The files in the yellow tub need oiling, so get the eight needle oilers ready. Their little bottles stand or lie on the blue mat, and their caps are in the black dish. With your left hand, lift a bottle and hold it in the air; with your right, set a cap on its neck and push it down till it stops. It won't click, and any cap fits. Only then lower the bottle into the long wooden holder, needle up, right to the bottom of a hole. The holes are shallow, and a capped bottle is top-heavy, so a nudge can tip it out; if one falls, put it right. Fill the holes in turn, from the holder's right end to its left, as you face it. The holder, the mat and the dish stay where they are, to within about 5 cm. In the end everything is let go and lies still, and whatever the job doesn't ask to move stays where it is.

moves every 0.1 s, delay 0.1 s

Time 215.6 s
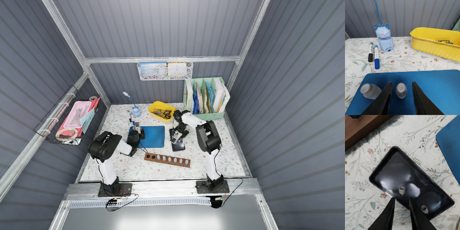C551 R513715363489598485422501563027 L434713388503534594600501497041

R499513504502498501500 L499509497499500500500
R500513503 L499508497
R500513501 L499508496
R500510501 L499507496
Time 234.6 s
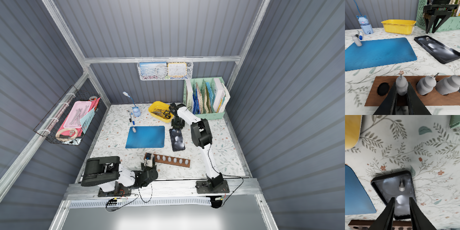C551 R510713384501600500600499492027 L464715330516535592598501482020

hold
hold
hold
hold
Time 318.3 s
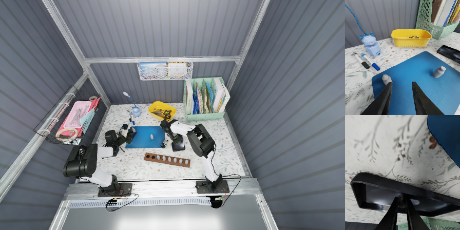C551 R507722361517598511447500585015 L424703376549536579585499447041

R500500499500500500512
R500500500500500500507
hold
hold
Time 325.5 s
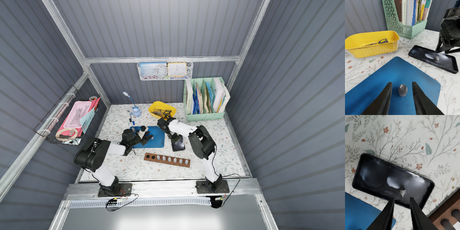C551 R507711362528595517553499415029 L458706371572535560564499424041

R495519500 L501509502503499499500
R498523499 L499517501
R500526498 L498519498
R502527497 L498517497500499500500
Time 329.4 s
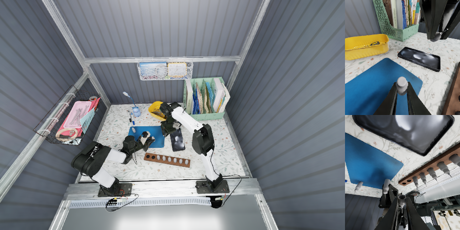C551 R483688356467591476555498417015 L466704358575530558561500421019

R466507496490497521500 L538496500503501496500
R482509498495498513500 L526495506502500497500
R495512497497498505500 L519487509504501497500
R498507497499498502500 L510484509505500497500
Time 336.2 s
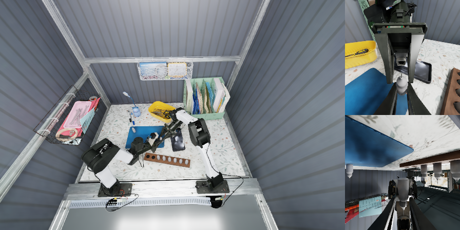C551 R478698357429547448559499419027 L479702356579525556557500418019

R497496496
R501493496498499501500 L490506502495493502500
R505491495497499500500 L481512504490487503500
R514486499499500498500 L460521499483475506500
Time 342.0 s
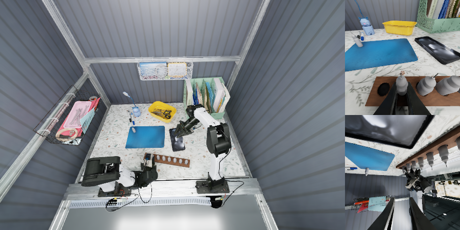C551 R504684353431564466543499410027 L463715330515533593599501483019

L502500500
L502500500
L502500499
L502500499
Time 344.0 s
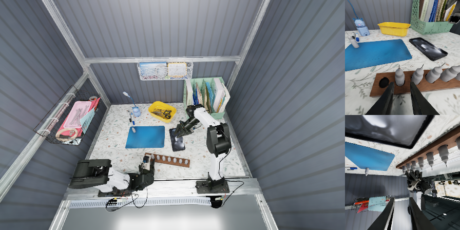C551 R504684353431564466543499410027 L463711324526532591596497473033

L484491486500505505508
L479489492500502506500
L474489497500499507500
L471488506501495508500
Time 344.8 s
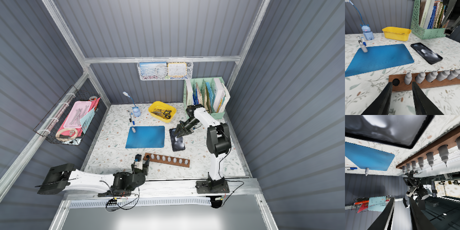C551 R504684353431564466543499410027 L454700325524532591597494476041

L468486550500473501500
L468493553499474501500
L469496556499475501500
L469496560500477500500
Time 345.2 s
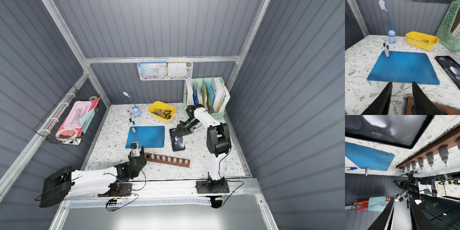C551 R504684353431564466543499410027 L441697342491533594599497510041

L471494563501480499500
L474494567502484498500
L476496570502486498500
L478499570503490499500
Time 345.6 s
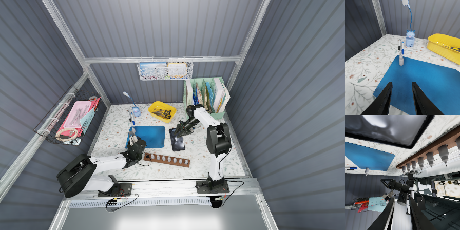C551 R504684353431564466543499410027 L428699362465536587593501537041

L480501569504492499500
L482505558504495500500
L484508548504496500500
L490508529502498500500
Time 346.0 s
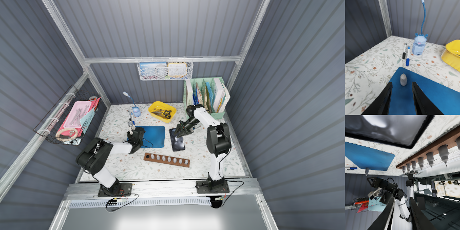C551 R504684353431564466543499410027 L420702382454535581588503548041

L494509515501499500500
L499504506
L500501504
L500499504
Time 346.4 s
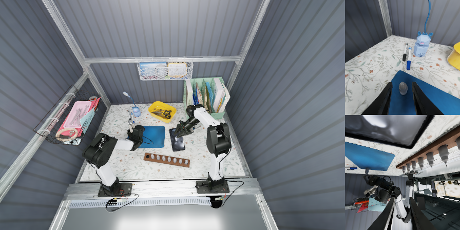C551 R504684353431564466543499410027 L418705386453535581587503550041

L500499503
L499500503
L499500503
L499500502
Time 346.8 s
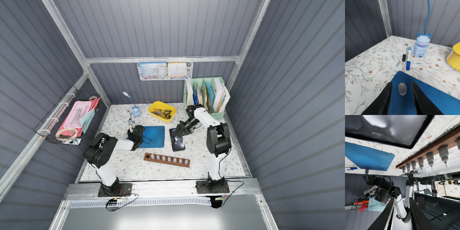C551 R504684353431564466543499410027 L418705386453535581587503549041

hold
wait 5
L500501501501500499500
L500502503502500499500
L500508503503500499500
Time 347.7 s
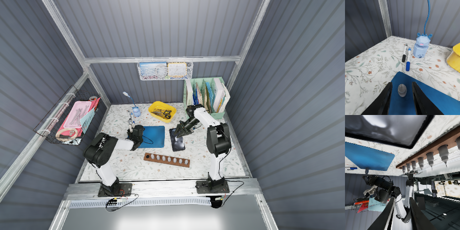C551 R504684353431564466543499410027 L418705387453534581587502549041

L500514502
L500518500
L499519498
L498518497500500500500
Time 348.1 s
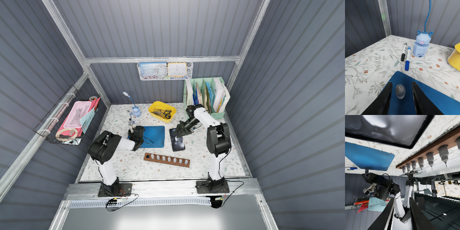C551 R504684353431564466543499410027 L418709388453533582587500550041

L498518495
L498516494498500500500
L498515494
L498513493
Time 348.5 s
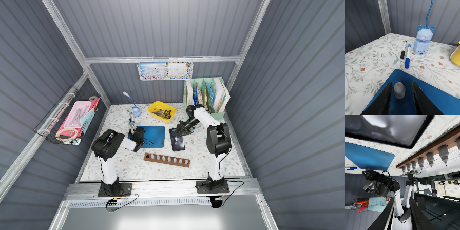C551 R504684353431564466543499410027 L418713389453533582587500550041

L498512493497500501500
L497510493
L497508493
L498508493
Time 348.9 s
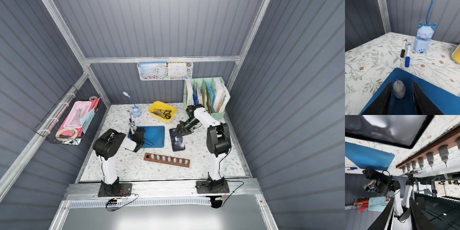C551 R504684353431564466543499410027 L418715389453533582587501549041

L498508493
L498508493
L498507494
L499504496
L500502498
hold
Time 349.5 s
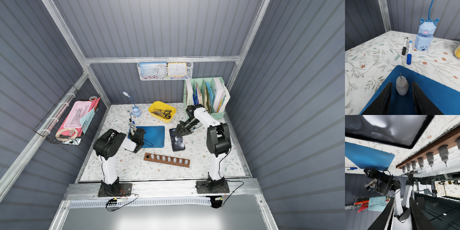C551 R504684353431564466543499410027 L418716387453535581587502549041

hold
L500500500500500500474
L500500500500500500474
L500500500500500500486
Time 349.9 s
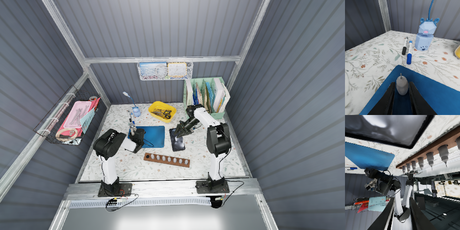C551 R504684353431564466543499410027 L418716387453535581587503549025

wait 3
L499497496499499500506
L498494493497498501500
L505485475497500500500
L509477458496501500500
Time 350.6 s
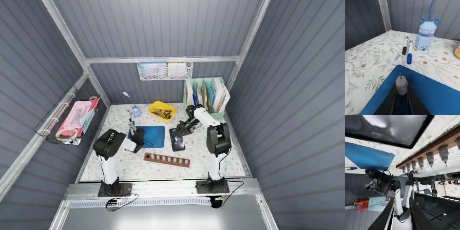C551 R504684353431564466543499410027 L417716386453536581587503550020

L516472440498503499500
L519470434501504498500
L518477429501507498500
L517484427501509499500
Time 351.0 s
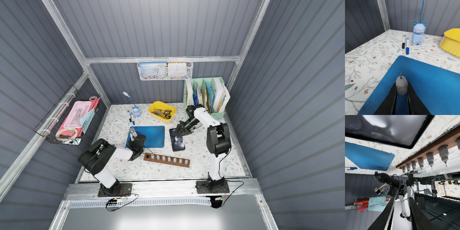C551 R504684353431564466543499410027 L425709368461538584591502542020

L521487436502511498500
L525488445504512497500
L529492456505511496500
L531497463505511496500
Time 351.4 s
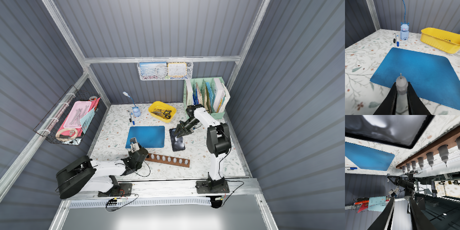C551 R504684353431564466543499410027 L436704348480537591597496523020

L527501469505509497500
L524502473505508497500
L520505477505506497500
L519507480505506497500
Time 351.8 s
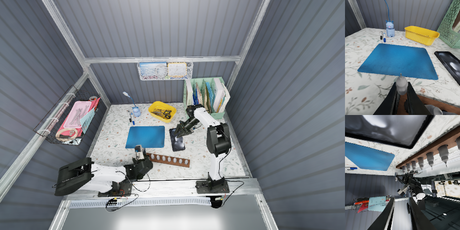C551 R504684353431564466543499410027 L449706337496535594599492507020

L514507487504504498500
L509506492503502498500
L505503497503500499500
L501502499503499500500
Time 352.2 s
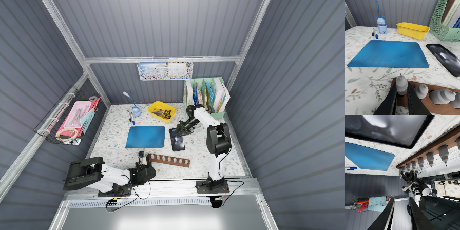C551 R504684353431564466543499410027 L454710332504535594600493499020

L499499500503498500500
L498496501503498499500
L498494501503498499500
L498494501503498500500
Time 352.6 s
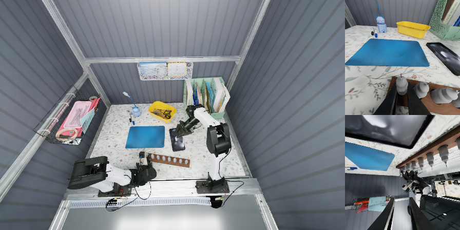C551 R504684353431564466543499410027 L454712332504534594600493499020

L497495501502498500500
L497495501502498500500
L498496500
L498496500
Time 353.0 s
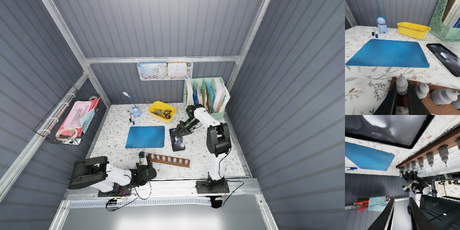C551 R504684353431564466543499410027 L454711332503533594600493499020

L499497500
L500497501
L501498501
hold
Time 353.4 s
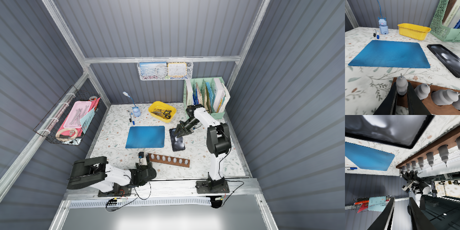C551 R504684353431564466543499410027 L453711332502533595600493500020

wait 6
L502499500
hold
hold
hold
hold
hold
L500502499500500501500
L499504499500500502500
L498507499499500504500
L496510499499500506500
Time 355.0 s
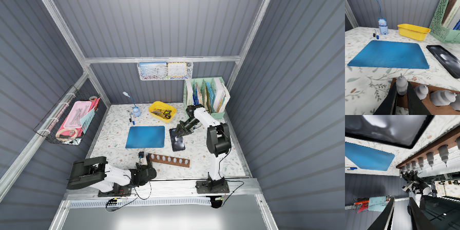C551 R504684353431564466543499410027 L454710332502532595600492500020

L496512499499500507500
L496513499499500507500
L497511500499500506500
L499509500499500505500
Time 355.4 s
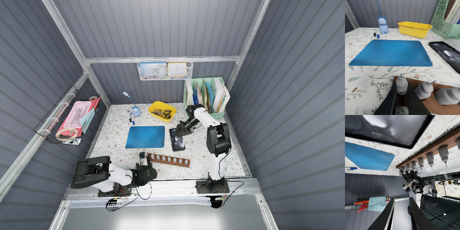C551 R504684353431564466543499410027 L453713332501534594600498500020

L500507500499500504500
L500506500499500503500
L498506499499500503500
L497506499500500503500
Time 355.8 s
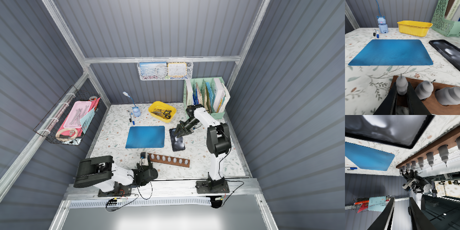C551 R504684353431564466543499410027 L454714332500534594600500500020

L497506499500500503500
L497505499
L497504500
L498503500
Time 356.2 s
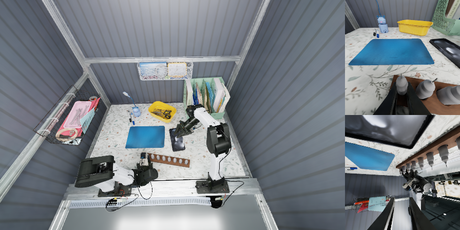C551 R504684353431564466543499410027 L453715332500534594600501500020

L498502500
L498502499
L498502499
L498502499
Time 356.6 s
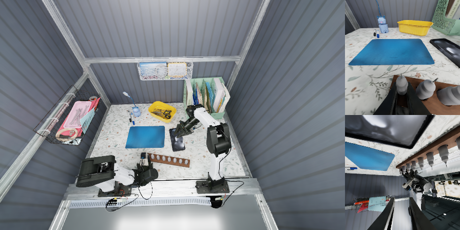C551 R504684353431564466543499410027 L453715332499534594600501500020

L498502499
L498501499
L498502499
L498501499
L498501500
L498501500
L498501500
L498502500
L498501499
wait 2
L499501500499500501514
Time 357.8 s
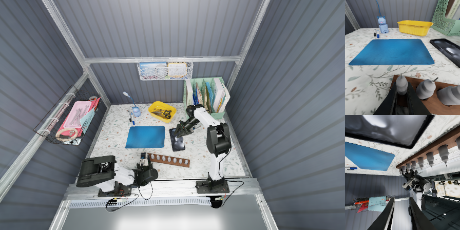C551 R504684353431564466543499410027 L453715332499533594600501500020

L499501500499500501514
L500500500499500500510
L505498501
L506497501500500496500
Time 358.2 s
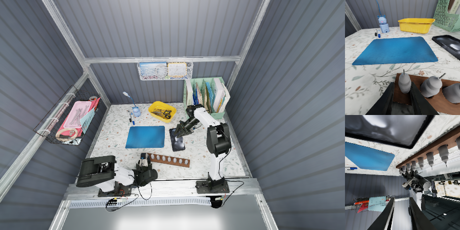C551 R504684353431564466543499410027 L452716331498535594600506500033

L506496501501500496500
L506495499501501496500
L505494498501502495500
L504493495501503494500
L502493491501505495500
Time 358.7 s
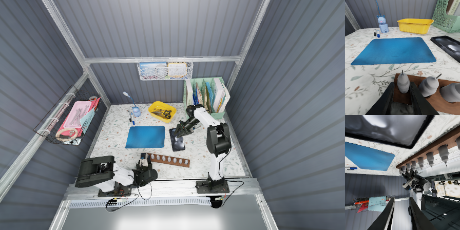C551 R504684353431564466543499410027 L453715331500534594600503499033

L499493487501507495500
L498492485501508494500
L497491484502509493500
L497489485502509492500
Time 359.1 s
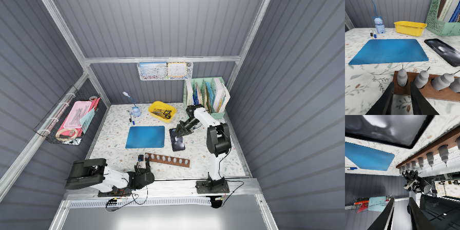C551 R504684353431564466543499410027 L453712327509533594600496491033

L497486488503507495500
L499482491505506499500
L497482494507504507500
L492483496509502515500
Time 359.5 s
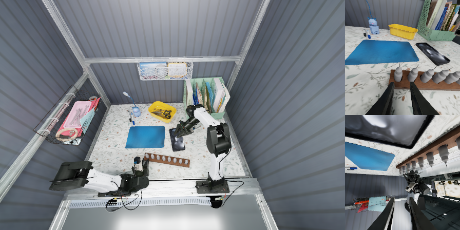C551 R504684353431563466543499410027 L454707323521530593597487482033

L494481498509500515500
L501477499508500512500
L503480500507499507500
L500487501505498506500
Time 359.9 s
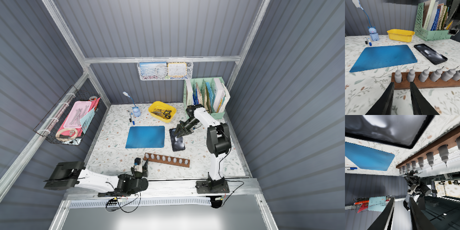C551 R504684353431564466543499410027 L454702321522527594598497478033

L497494502504498505500
L498495502503498503500
L499495502503498502500
L499494502503498501500
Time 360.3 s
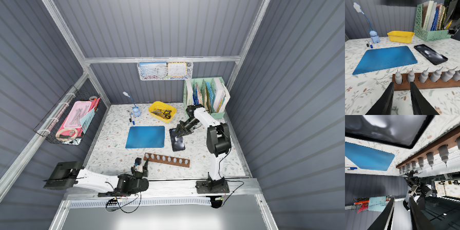C551 R504684353431564466543499410027 L454701321521526594598500478033

L500495501503499501500
L500496501
hold
hold
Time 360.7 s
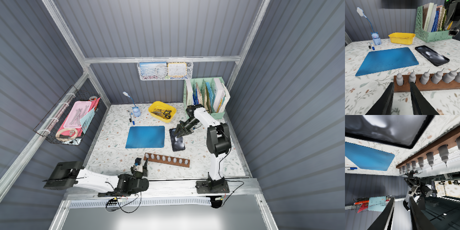C551 R504684353431563466543499410027 L453700322519524595598503479033

hold
hold
hold
hold
